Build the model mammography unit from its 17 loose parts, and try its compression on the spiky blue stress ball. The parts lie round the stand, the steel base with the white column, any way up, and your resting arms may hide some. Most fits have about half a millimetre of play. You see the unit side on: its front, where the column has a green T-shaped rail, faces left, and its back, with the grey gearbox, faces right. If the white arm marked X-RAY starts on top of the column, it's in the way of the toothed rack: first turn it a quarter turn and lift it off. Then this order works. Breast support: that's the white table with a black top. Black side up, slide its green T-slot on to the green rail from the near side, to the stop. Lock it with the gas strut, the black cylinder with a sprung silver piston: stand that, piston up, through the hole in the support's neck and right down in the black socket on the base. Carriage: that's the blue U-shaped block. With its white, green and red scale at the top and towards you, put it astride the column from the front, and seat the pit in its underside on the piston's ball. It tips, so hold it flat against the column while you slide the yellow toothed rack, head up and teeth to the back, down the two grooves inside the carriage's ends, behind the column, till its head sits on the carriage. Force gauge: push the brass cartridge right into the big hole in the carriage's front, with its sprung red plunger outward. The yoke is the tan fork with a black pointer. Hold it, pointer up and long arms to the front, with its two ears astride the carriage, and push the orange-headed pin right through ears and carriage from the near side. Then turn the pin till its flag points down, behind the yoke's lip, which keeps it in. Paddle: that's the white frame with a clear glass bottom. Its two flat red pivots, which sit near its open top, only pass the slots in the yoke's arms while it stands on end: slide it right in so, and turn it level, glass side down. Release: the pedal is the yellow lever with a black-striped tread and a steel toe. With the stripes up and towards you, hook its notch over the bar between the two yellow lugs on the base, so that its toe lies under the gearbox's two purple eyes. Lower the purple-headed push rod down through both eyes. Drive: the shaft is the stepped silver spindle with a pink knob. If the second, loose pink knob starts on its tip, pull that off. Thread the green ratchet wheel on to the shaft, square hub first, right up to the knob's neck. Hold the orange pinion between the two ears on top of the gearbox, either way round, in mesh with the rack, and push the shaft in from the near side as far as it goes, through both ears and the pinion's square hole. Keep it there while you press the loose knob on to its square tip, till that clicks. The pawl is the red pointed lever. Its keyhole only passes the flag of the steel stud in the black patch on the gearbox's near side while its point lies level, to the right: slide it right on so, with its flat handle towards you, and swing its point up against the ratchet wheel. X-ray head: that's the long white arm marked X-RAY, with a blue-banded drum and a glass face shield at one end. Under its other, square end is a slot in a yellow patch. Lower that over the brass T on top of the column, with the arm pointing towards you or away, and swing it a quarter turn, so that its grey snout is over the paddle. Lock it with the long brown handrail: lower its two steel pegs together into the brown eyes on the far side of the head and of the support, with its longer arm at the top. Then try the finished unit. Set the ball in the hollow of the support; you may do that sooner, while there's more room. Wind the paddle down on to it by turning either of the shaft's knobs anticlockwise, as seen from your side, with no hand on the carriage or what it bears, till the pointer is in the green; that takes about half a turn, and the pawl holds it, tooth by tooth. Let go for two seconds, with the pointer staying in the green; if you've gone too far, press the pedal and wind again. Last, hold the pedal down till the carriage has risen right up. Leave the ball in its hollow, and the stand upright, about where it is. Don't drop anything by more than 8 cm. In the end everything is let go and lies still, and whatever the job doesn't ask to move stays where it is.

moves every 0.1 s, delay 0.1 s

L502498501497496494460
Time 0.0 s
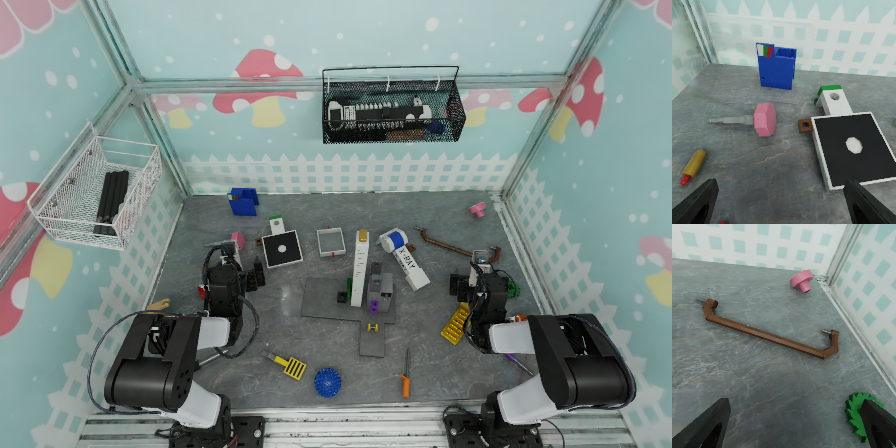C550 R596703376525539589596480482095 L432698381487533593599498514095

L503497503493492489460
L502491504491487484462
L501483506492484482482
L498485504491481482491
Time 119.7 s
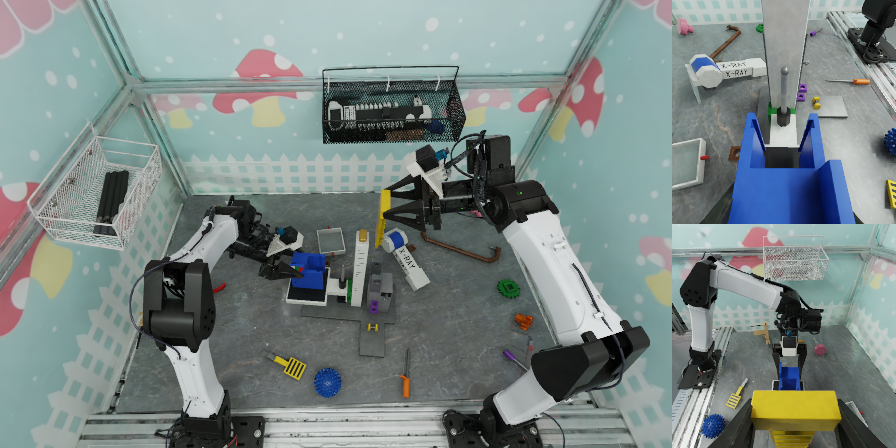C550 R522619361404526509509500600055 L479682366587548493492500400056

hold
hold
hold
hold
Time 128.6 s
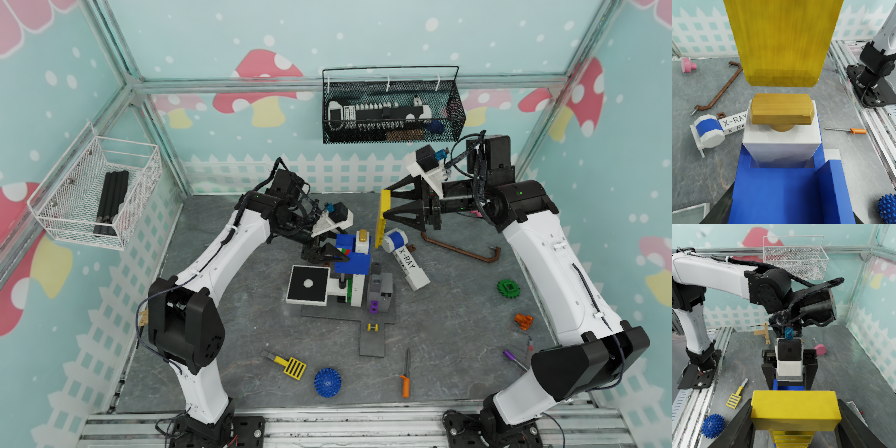C550 R522619361404526509509500600055 L506659363587549494493501400056

L506501499
L504500499
L502500500
hold
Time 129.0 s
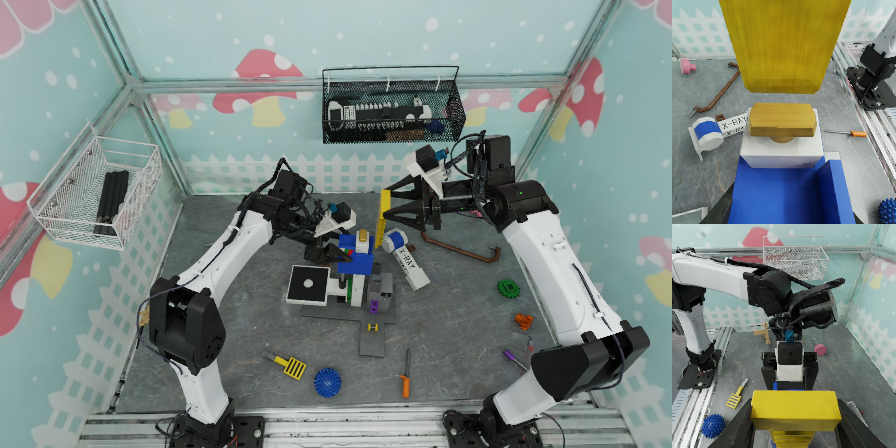C550 R522619361404526509509500600055 L508659363587549494493500400056

L501503500
L501505500
L501507500
L501507500
L501507500
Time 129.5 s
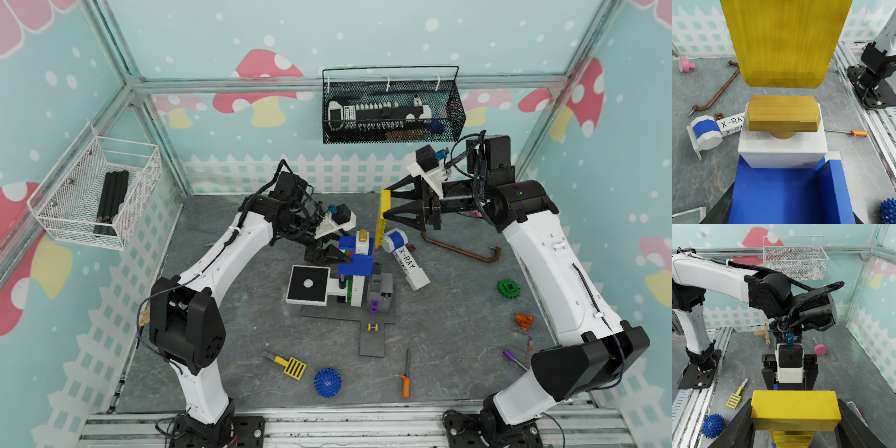C550 R522619361404526509509500600055 L508661363587549494493500400056

L501506500
L501503500
L501503500
L501503500
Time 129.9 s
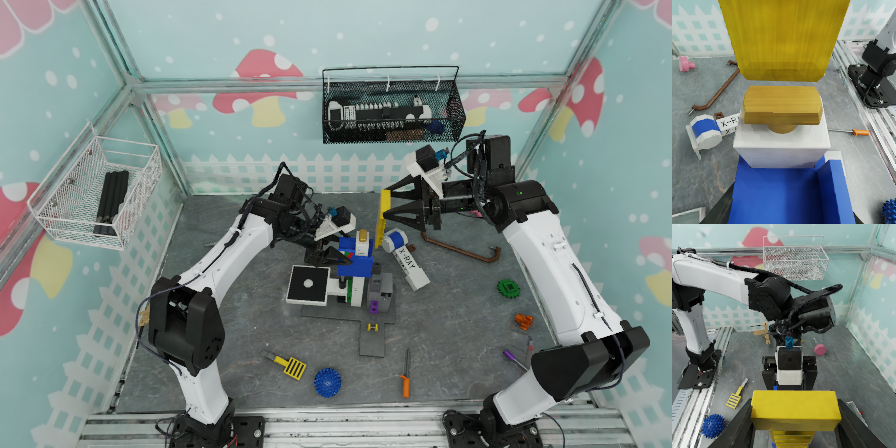C550 R522619361404526509509500600055 L508662363587549494493500400056

L501503500
L501503500
L501503500
L501503500
L501503500
L502503500
L501502500
L501502500
L501502500
L501502500
R498504501 L501502500
R495508501 L501502500
R494511501499500500490 L501502500
R494509501 L501502500
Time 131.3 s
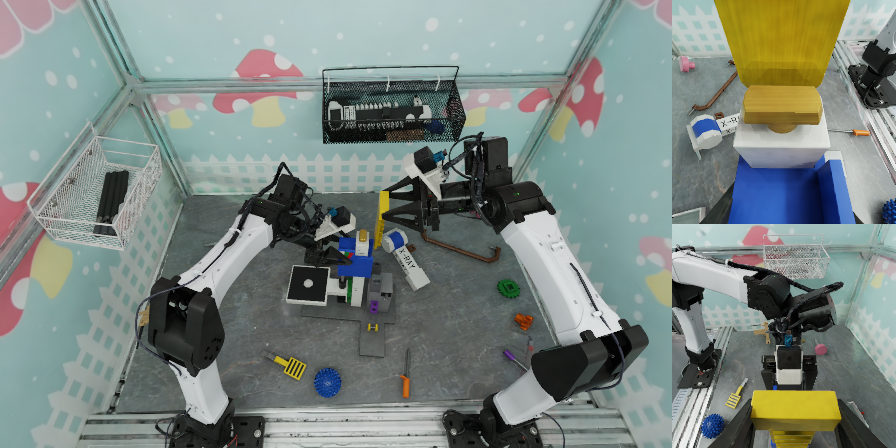C550 R521621362404526508508501600055 L508662363587549494493500400056

R496505501 L501502500
R496502501 L501502500
R496503500 L501502500
R497501500 L501502500
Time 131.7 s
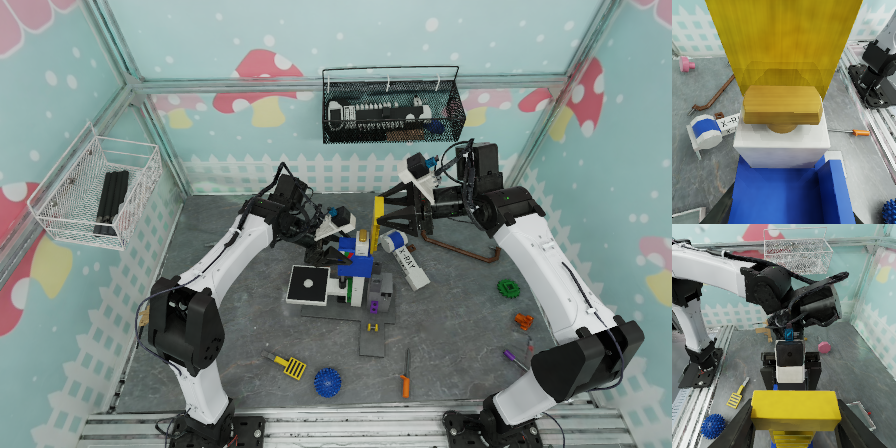C550 R519625362404526507508502600055 L508662363587549494493500400056

L501502500
R500497500 L501502500
R500496500 L501502500
R500497499 L501502500
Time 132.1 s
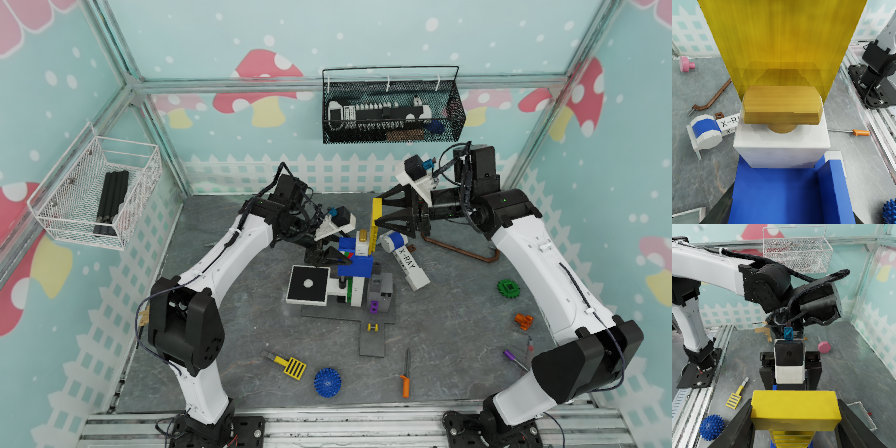C550 R518626362404526507508502600055 L508662363587549494493500400056

R500497499 L501502500
R500498499 L501502500
L501502500
L501502500
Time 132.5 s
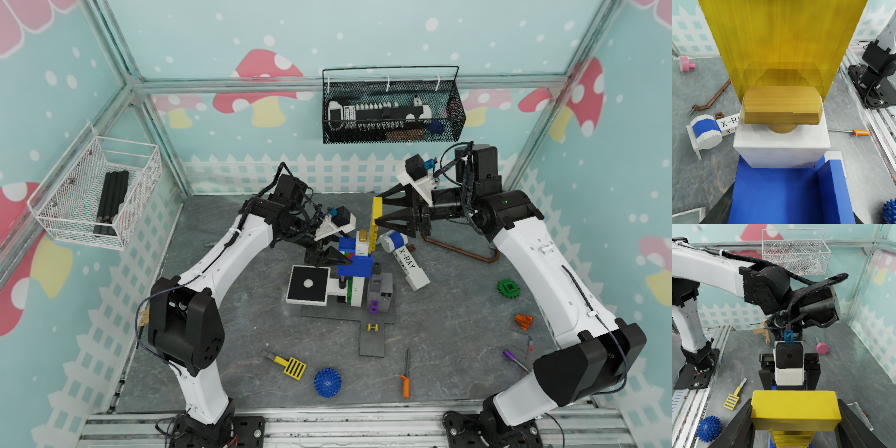C550 R518625362404526509509500600055 L508662363587549494493500400056

L501502500
L501502500
L501502500
L501502500
L501502500
R500503500 L501502500
R500506499 L501502500
R500506499 L501502500
R500503500
L501502500
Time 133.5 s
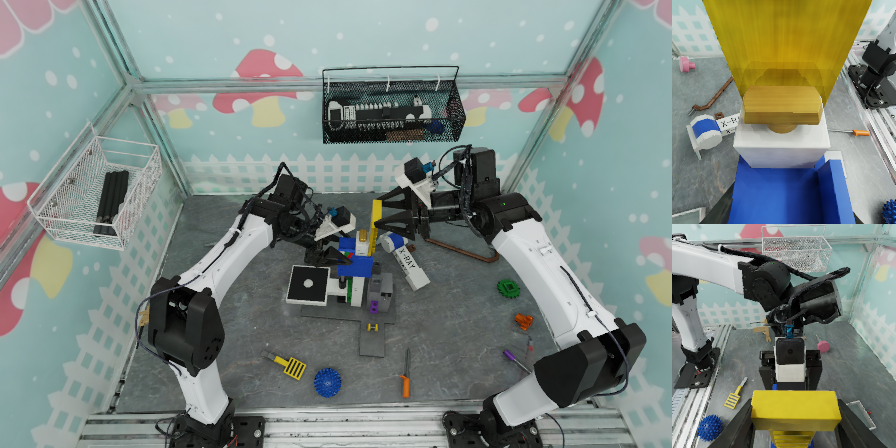C550 R518627362404526508509501600055 L508662363587549494493500400056

R500498500 L501502500
R500498500 L501502500
R500498500 L501502500
R500498500 L501502500
R500498500
L501502500
hold
L501502500
L501502500
L501502500
R500501500 L501502500
R500504500
R500506500
R500508501 L501502500
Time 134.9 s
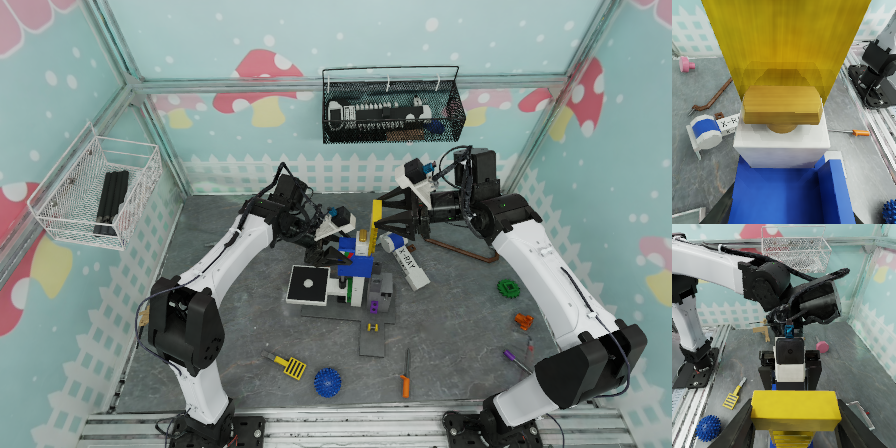C550 R518627362404526509509500600055 L508662363587549494493500400056

R500510501
R500513502
R500512502 L501502500
R500508502
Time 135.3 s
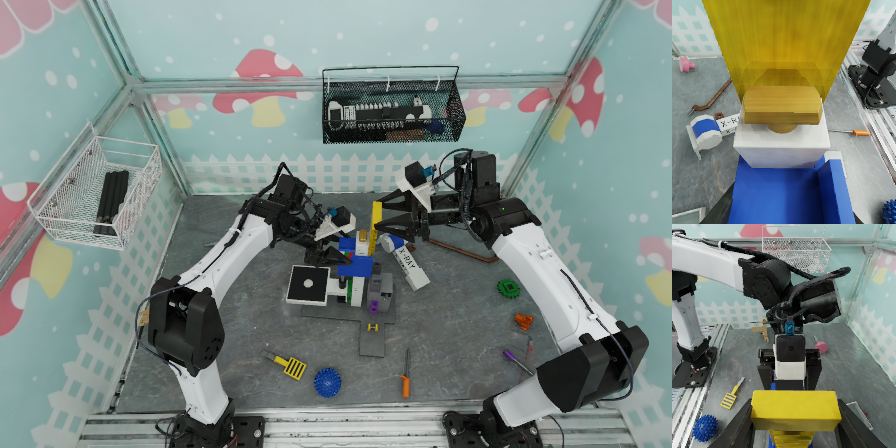C550 R518628362404525509509499600055 L508662363587549494493500400056

R500505501
R500504501
R500504501 L501502500
R500504501 L501502500
R500504501 L501502500
R500504501
R500504501
R500504501
R500503501 L501502500
R500503501
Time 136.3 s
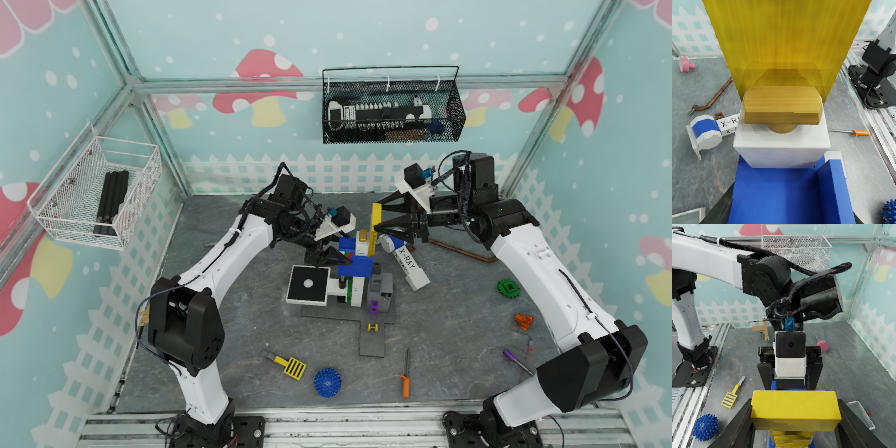C550 R518629362404525509509500600055 L508662363587548494493500400056

R500502501 L501502500
R500502501
R500502501
R500502501 L501502500
R500502501 L501502500
L501502500
L501502500
L501502500
R500508500500500500509
R500515500 L501502500
R500522500
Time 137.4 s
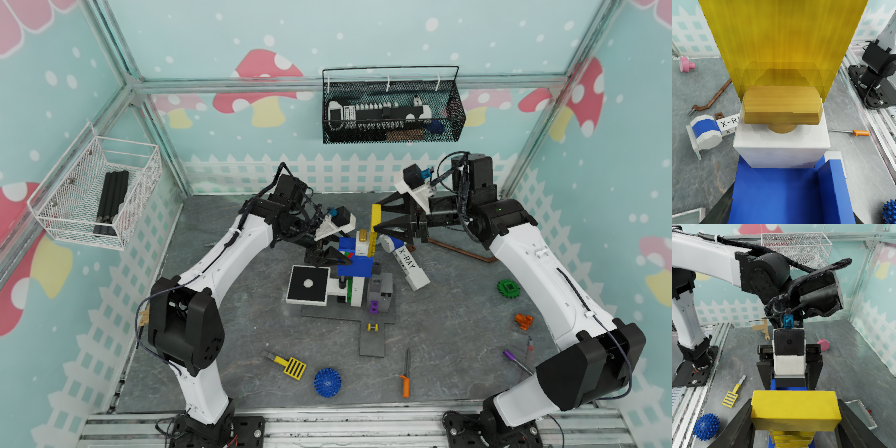C550 R518631362404525508509501600055 L508662363587548494493500400056

R501525500
R501524500
R501520499
R501522500
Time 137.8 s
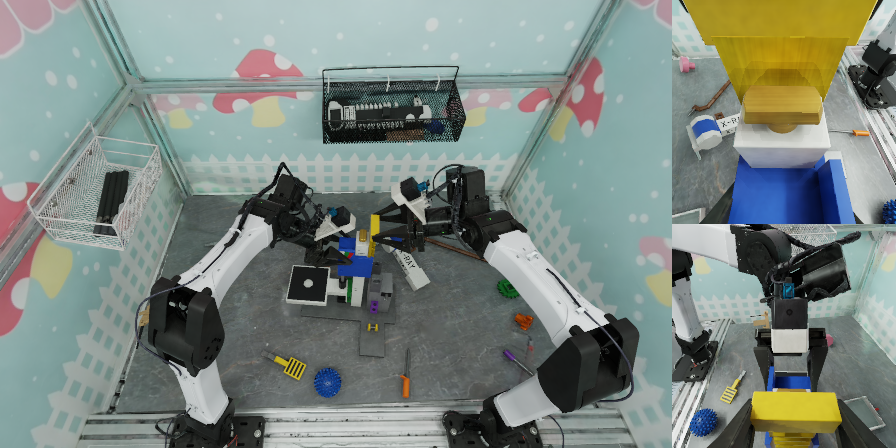C550 R518639362403525507507502600055 L508662363587548494493500400056

R501521500
R500520500
R500516500
R501512500
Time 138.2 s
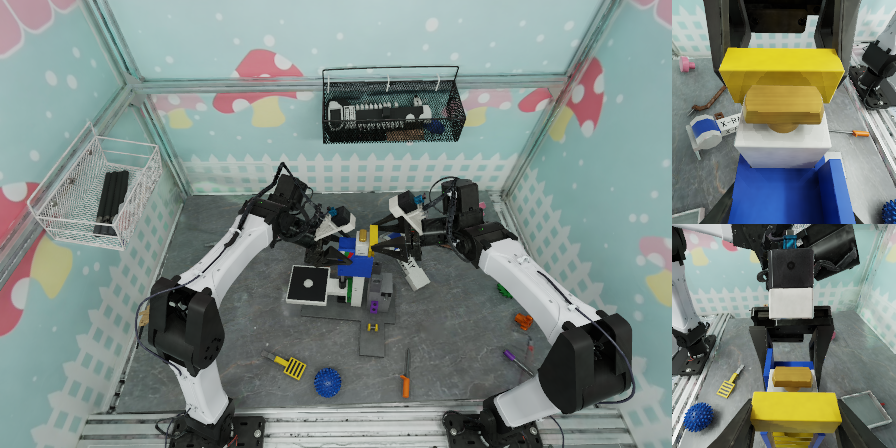C550 R518648362404525506507502600055 L508662363587548494494500400056

R501508500
R501506500
R500505500 L501502500
R500505500
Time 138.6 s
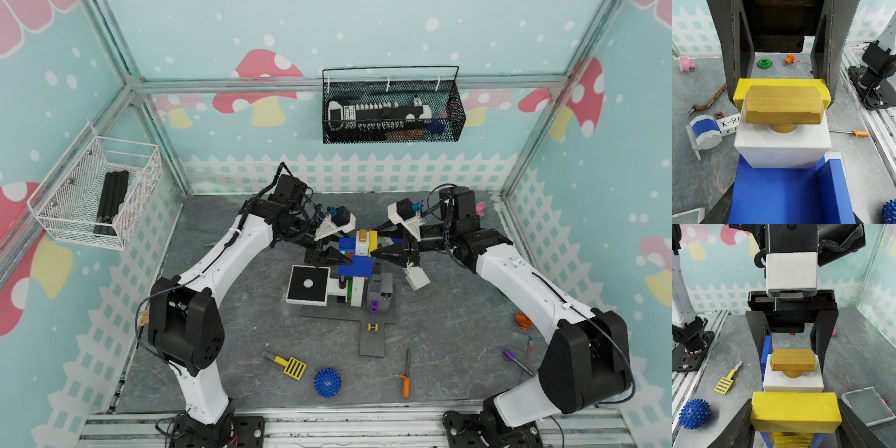C550 R518652362404526507507502600055 L508662363587548494494500400056

R500503500
R500502500
R500503500
R501503500
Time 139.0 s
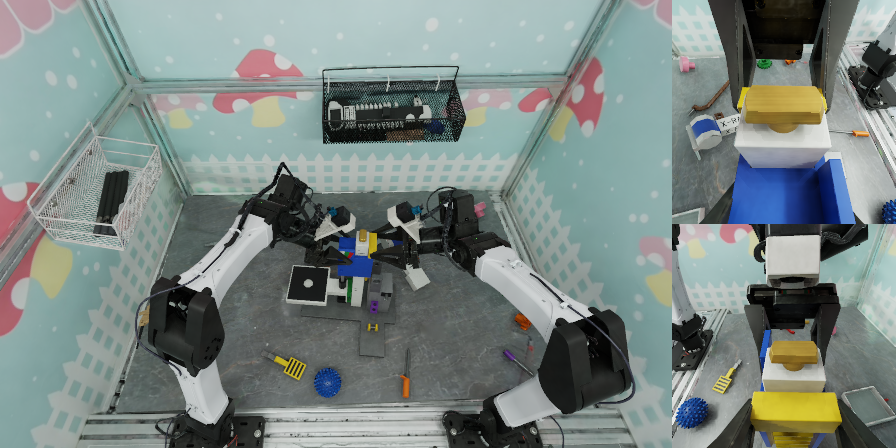C550 R518654362403525507507501600055 L508662363587548494494500400056

R501503500
R501503500
R501503500
R501503500
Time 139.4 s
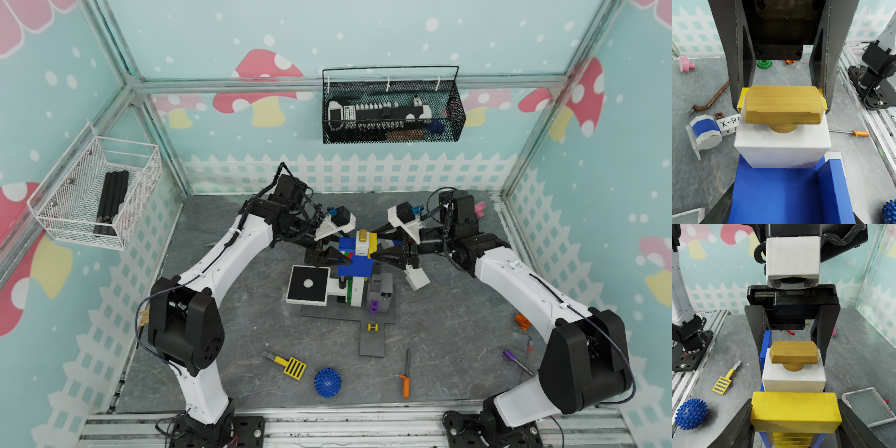C550 R518654362403524507507501600055 L508662363587548494494500400056

R501503500
R501503500
R501503501
R501503501
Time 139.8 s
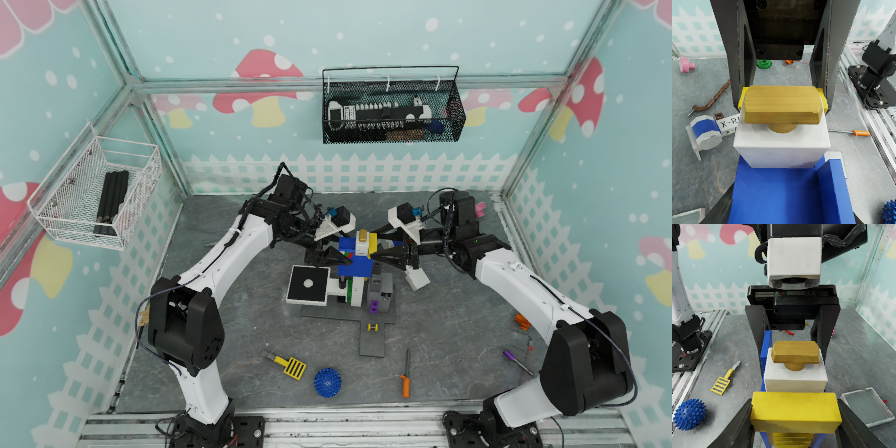C550 R518654362403524508508500600055 L508662363587548494493500400056

R500503501
R500503500
R500503500
R500503500
R500502500
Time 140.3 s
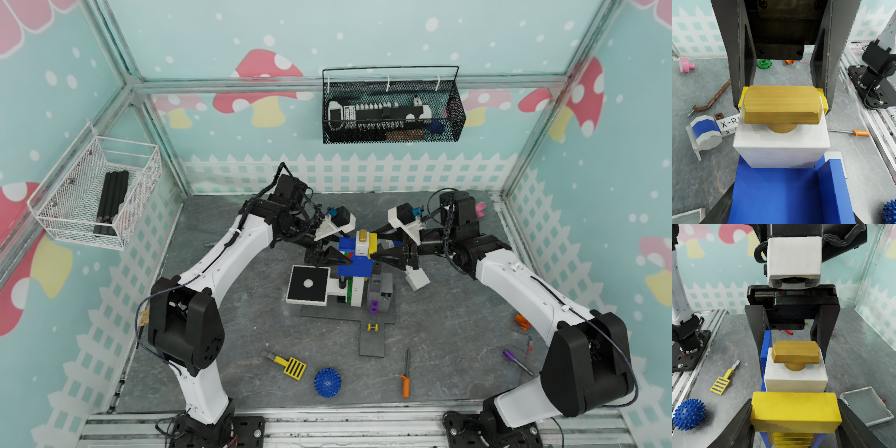C550 R518654362403525508508500600055 L508662363587548494493500400056

R500503500
R500502500499500499514 L501502500500500501514
R500502500499500499512 L500502500500500501512
R500500499499499500506 L500502500500500501510
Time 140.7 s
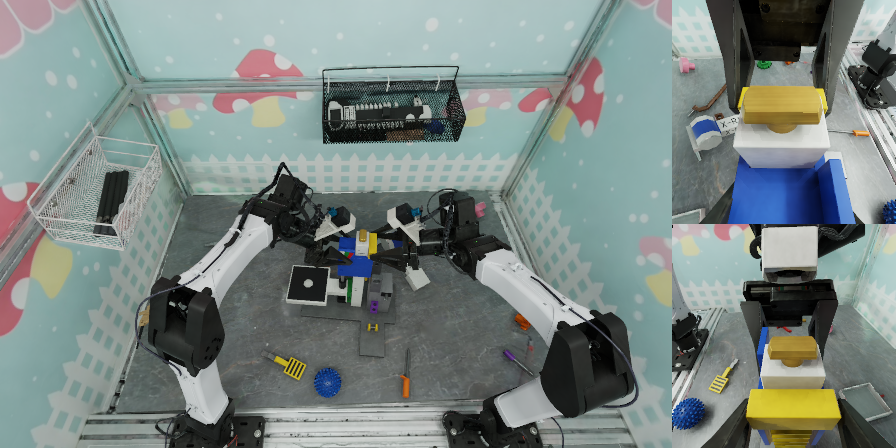C550 R519655362404527510510501599064 L509662362588548493492500400062

R499496499 L495500502
R498495499501497502500 L492497503
R498495499501498502500 L492497503
R498494499501498502500 L493497502
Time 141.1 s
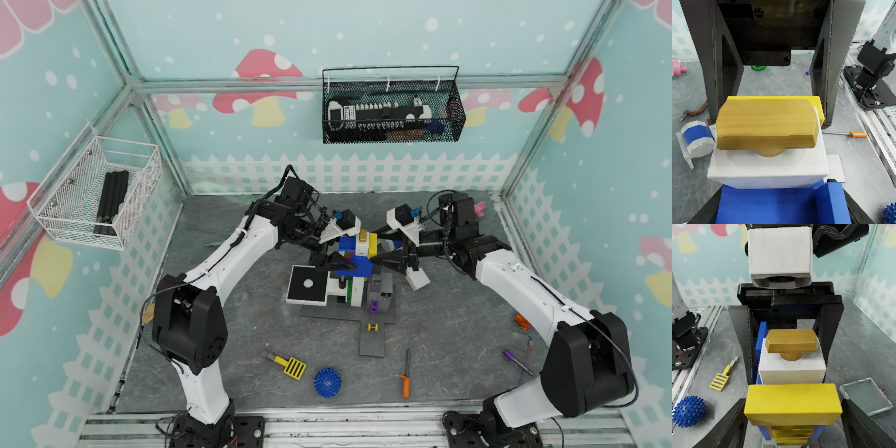C550 R519656362404528510511501599067 L510663362587548491490500400068

R499495500501498502500 L494497501
R499495500 L496497499
R499495501 L497496499
R499495502 L498496500
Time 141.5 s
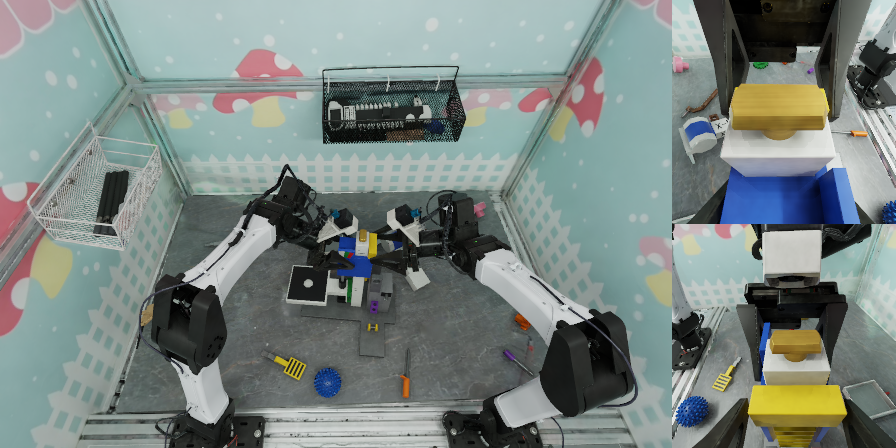C550 R519656362404527508509502600067 L509663362587548492492499400068

R500495502 L499496500
R500497502 L500496500
L500497501
L500498501
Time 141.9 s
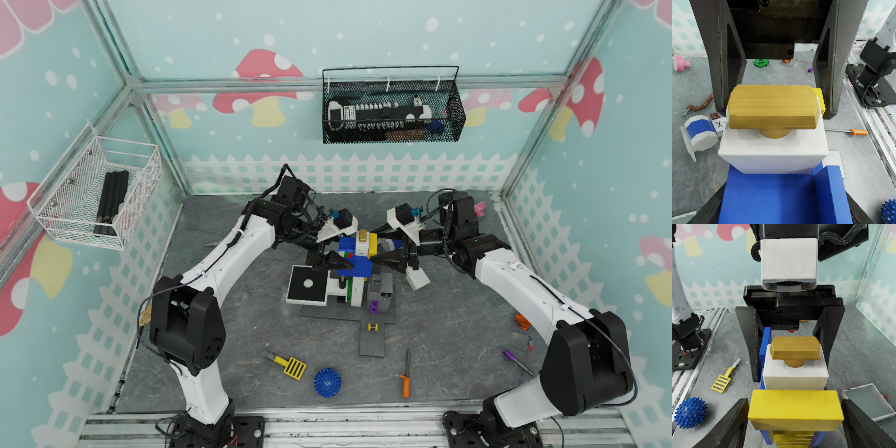C550 R518655362404526508509501600067 L509663362587549493492500400068

hold
hold
hold
hold
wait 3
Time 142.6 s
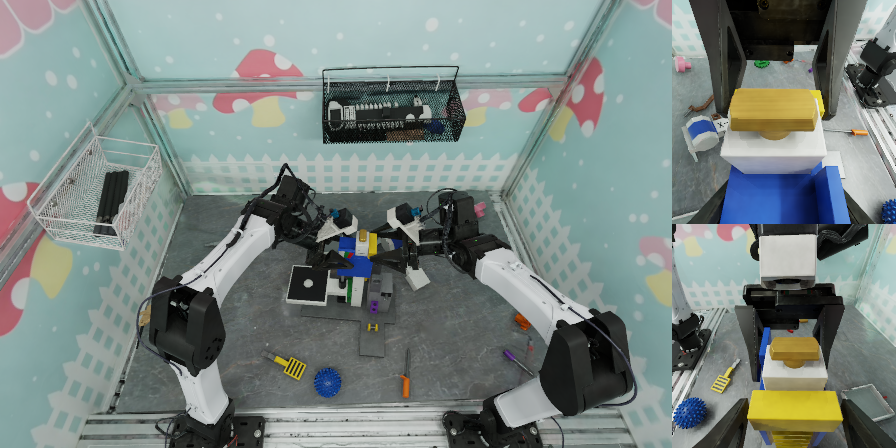C550 R518655362404526508509501600067 L509662362587549493492500400068

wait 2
R511497499 L487494502
R522495498 L474487504500499500500
R520495497 L476488503
R524493493 L473496502497496501500
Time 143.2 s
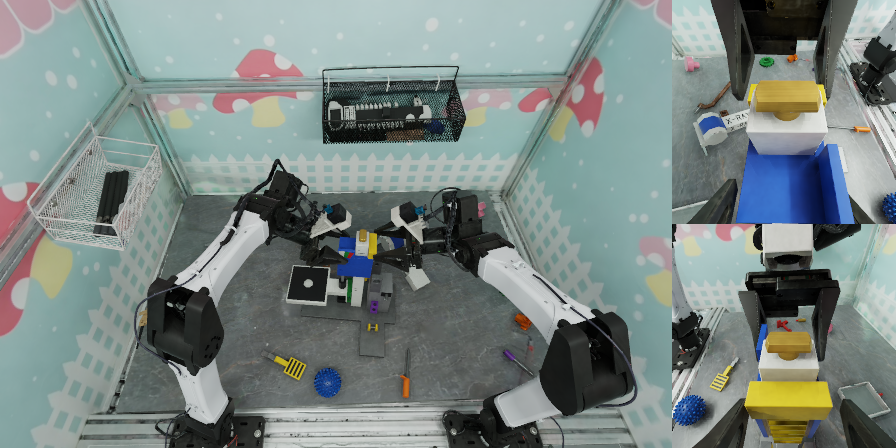C550 R521654363404526509509500600067 L504659364587549496494502400068

R526490490501499501500 L470502504495493502500
R522491489 L466510510494487504460
R512492488 L464518516495482506460
R503494487500497501500 L477519509495486506479
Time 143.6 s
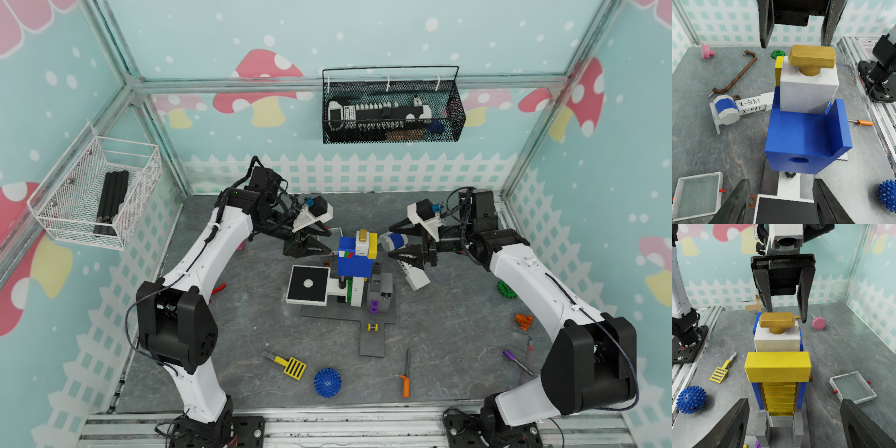C550 R529653364404526511511500599067 L494659368586551503504500400039

R500494489 L481524511494486506500
R501494491 L478527516494484506500
R501494492 L479526515495485506500
R500495493 L475527516495483506500
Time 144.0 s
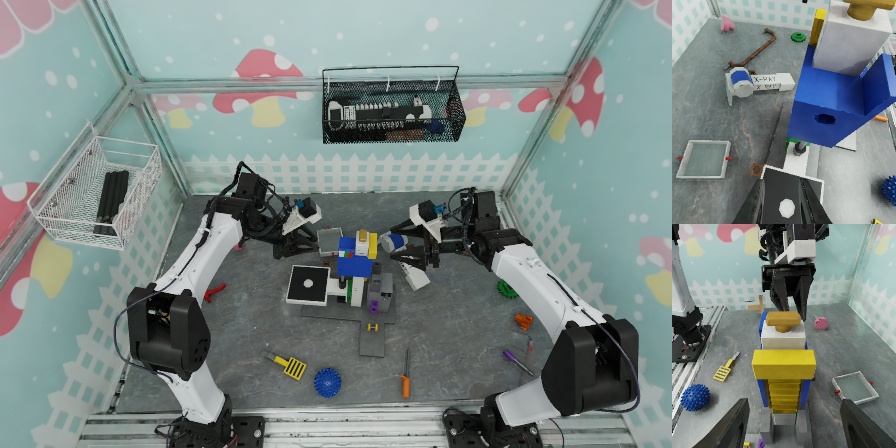C550 R529653363404525510510500599067 L486665371581557513519495402028

R500496495 L473527516496483506500
R500498497 L475524514496484505500
L471525515496483505500
L469525514495482506500
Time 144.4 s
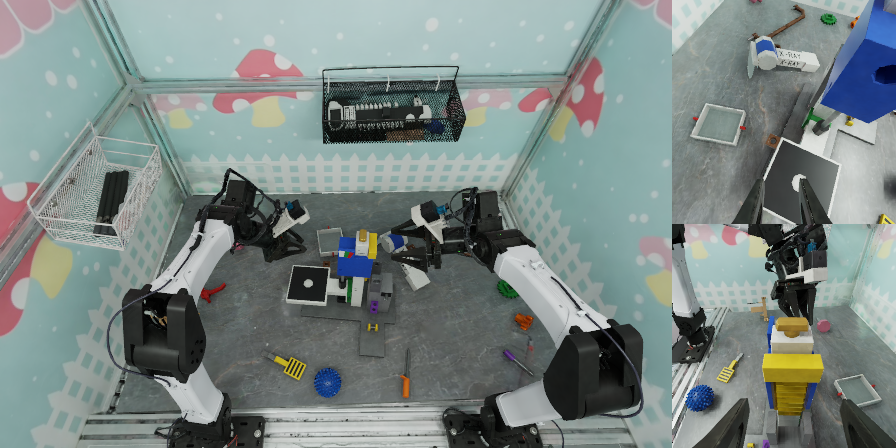C550 R529651361403525509509500600067 L478672375575562523534493406028

L473522511496484505500
L470522511496482505500
L467522510496481505500
L471519508497483504500
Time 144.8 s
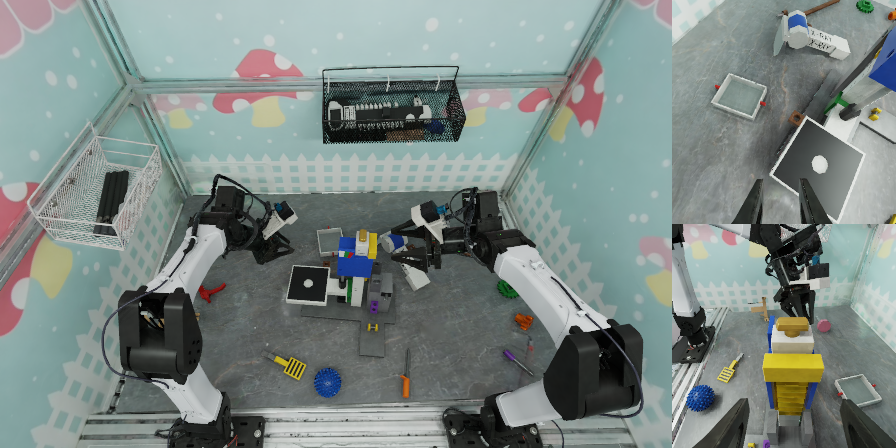C550 R529651361403525509509500600067 L468679378567567531550491414028

L469520509497482504500
L467521509497481504500
L471519507497483503500
L468521508497482504500
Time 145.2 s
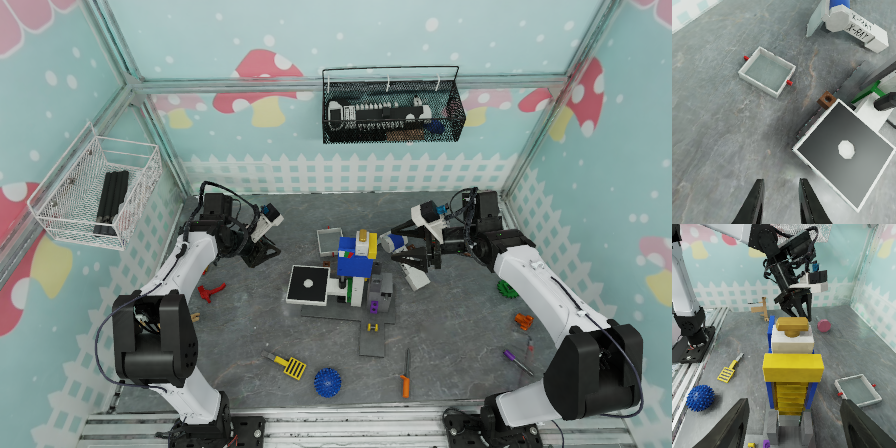C550 R529651361403525509509500600067 L458684381558571540564490424028

L467522508497482505500
L470521507497484504500
L467523506497483505500
L465525506496482505500
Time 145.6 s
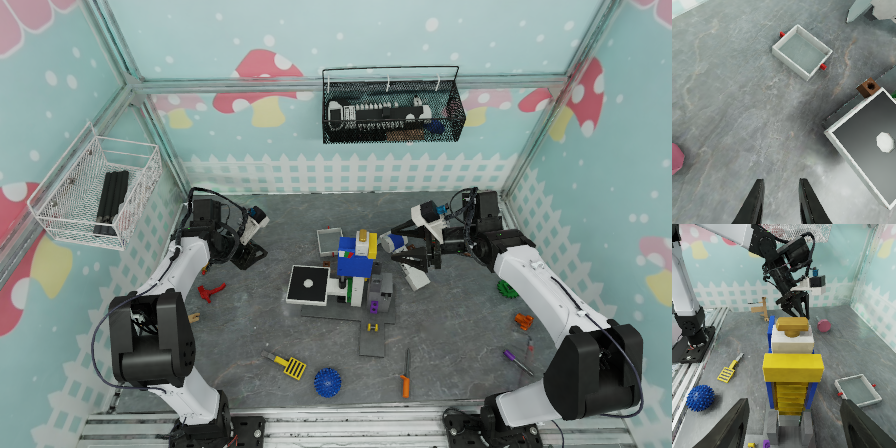C550 R529651361403525509509500600067 L448689382548575546576491436028

L467526505496483505500
L464527504496482505500
L462530504496482505500
L462532502495482504500
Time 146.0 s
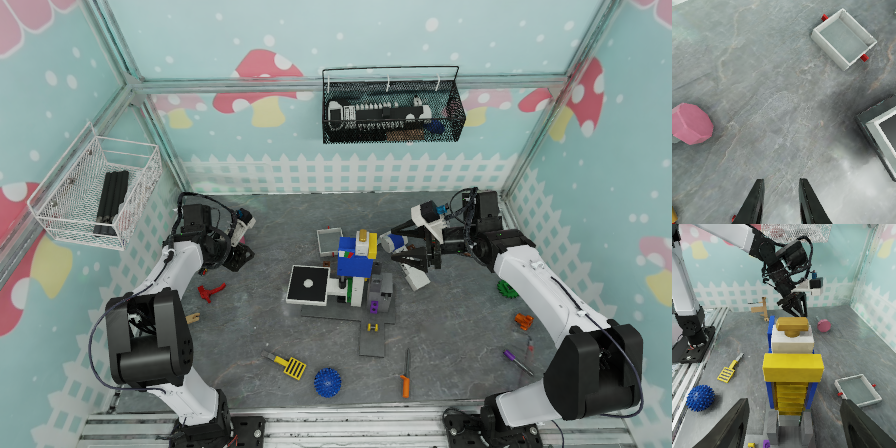C550 R529651361403525509509500600067 L438694384536578551586494449028

L460532502495482504500
L459532500495482504500
L460531499495482504500
L458529497495482503500
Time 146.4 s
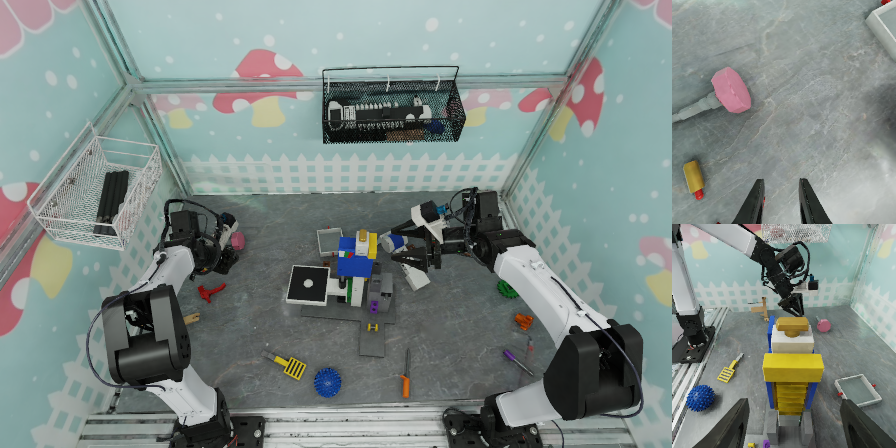C550 R529651361403525509509500600067 L425699384523581554594497465028

L458527496495482503500
L459526495496482502500
L471523495496487502500
L477521494497489501500
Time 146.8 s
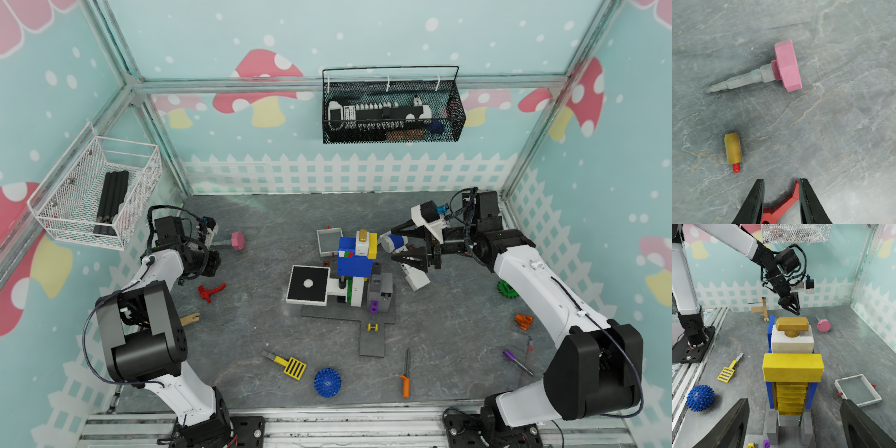C550 R529651361403525509509500600067 L412703383511583555598499481028

L480519494497490501500
L480519493497490500500
L482518494497491500500
L485518495497492500500
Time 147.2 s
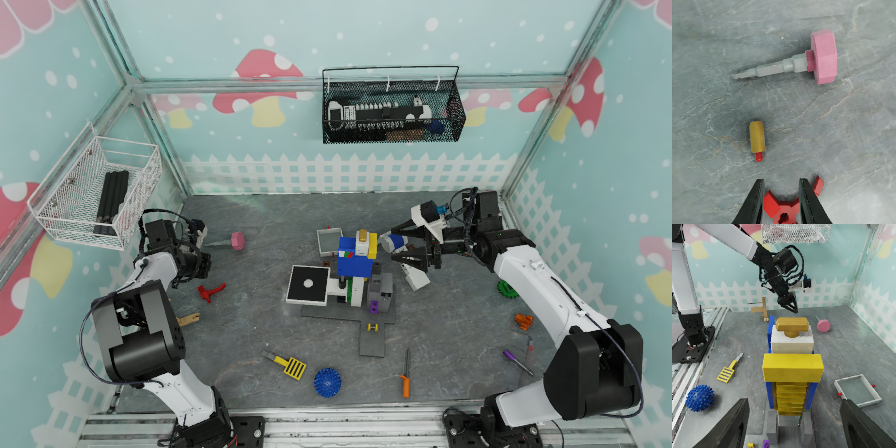C550 R529651361403525509509500600067 L405704382505583555599500490028

L489519495497494500500
L490518495497494500500
L490518494497494500500
L490518494496494499500
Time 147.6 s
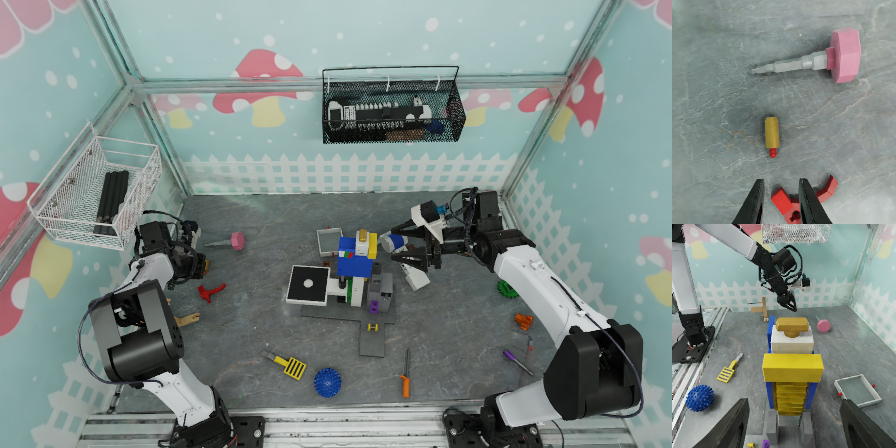C550 R529651361403525509509500600067 L402704381502583556600501494028

L491518495496494499500
L494518496497496499500
L497516497497497499500
L498515497498497500500
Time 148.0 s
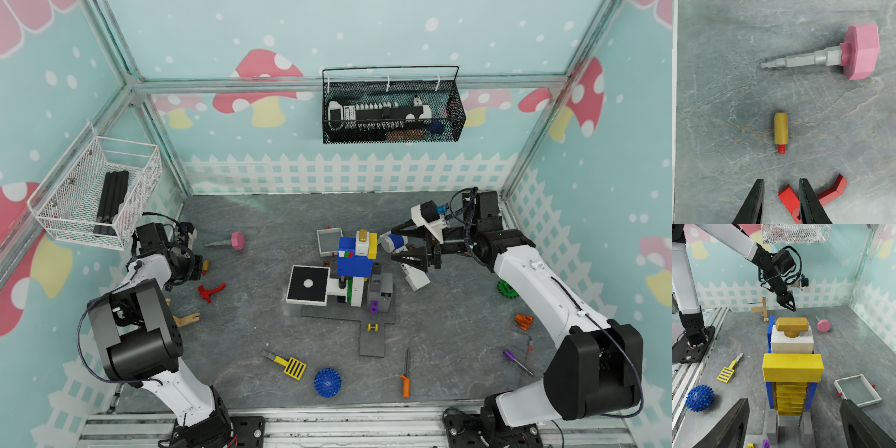C550 R529651361403525509509500600067 L399705381500584555600501497028

L499515497498498500500
L499515497498498499500
L499515497497498499500
L500513497497498499500
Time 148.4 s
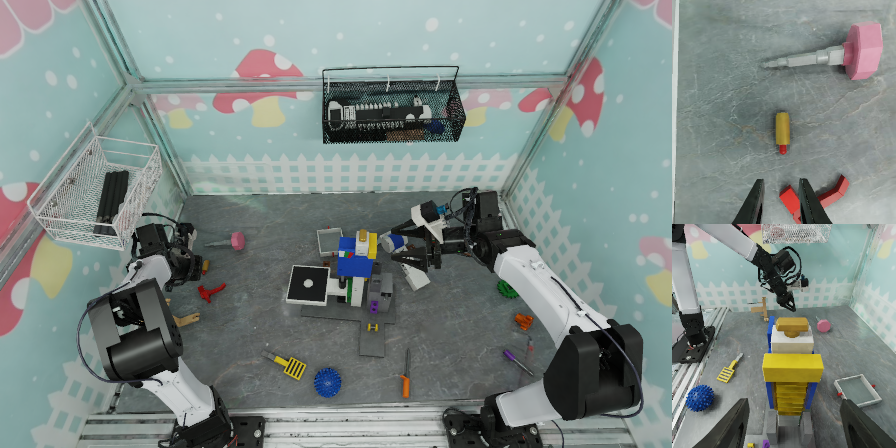C550 R529651361403525509509500600067 L399706381500584555600501498028

L500509498
L500503499
hold
hold
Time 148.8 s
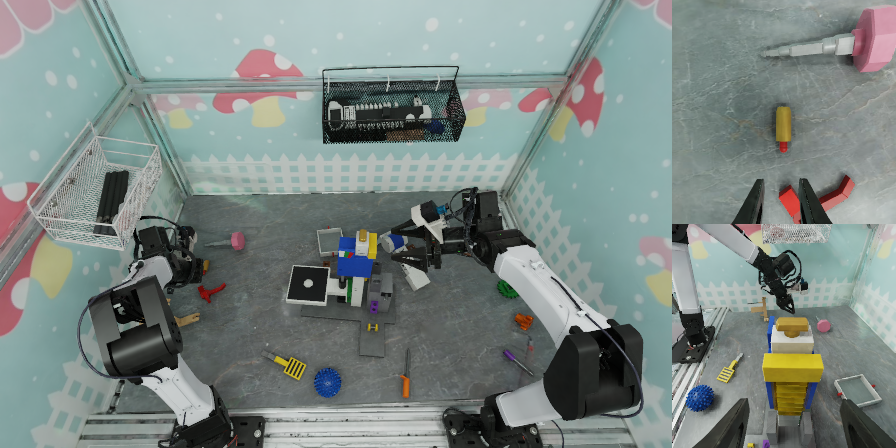C550 R529651361403525509509500600067 L399709380500585553600501500028

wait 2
L503508507
L504515512501500500500
L504519515
L504513513
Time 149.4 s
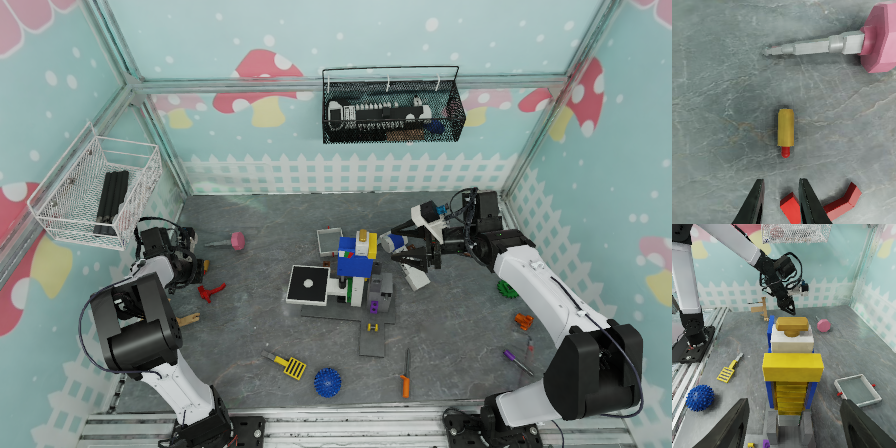C550 R529651361403525509509500600067 L399712381499585552600500501028

L503508512
L502506511
L501507510
L502507509
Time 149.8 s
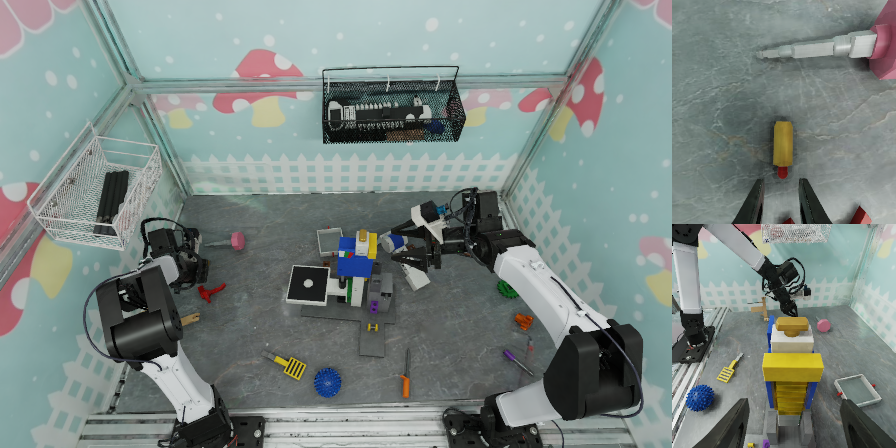C550 R529651361404525509509500600067 L399717384499585553600500501028

L501504508
L501503509
L501503509
L501504509
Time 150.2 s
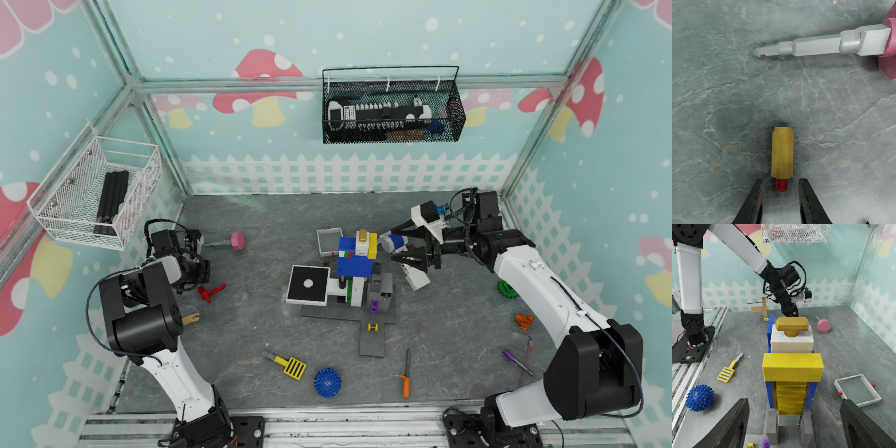C550 R529651361404525509509500600067 L399719385499585552600500501028

L501500508
L500497507
L500495507
L500495507
